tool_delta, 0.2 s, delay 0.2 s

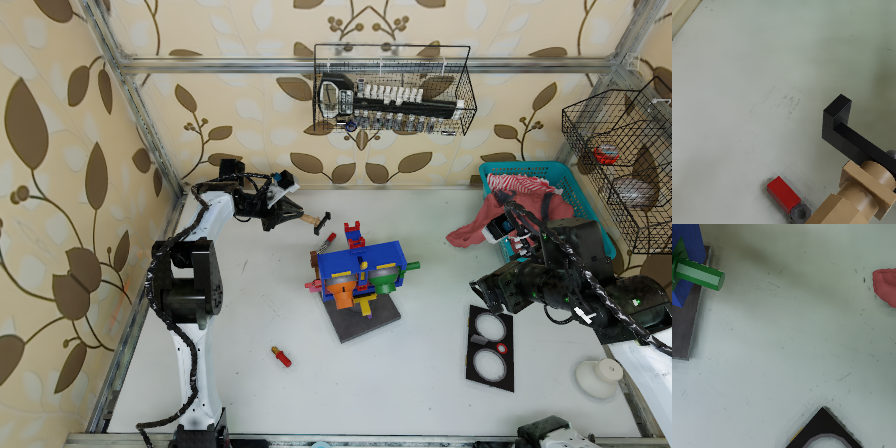R 277 600 371, -25 73 63, 87 -11 48, 89. L -107 737 643, 84 48 25, 27 3 -96, 9. Camera 893, -1 78 63, 100 2 0

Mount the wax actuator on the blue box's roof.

R559473494503518487501 L596557444497510514491
